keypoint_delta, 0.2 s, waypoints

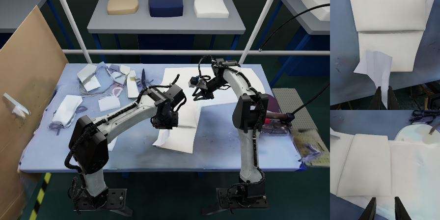R 168 721 575, -67 74 -6, -7 2 100, 26. L 25 687 377, 19 97 12, 98 -17 -11, 8. Camera 825, 1 83 56, 100 -1 0

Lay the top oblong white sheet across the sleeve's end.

R500500500499500504500499495 L528505502502497513519495511
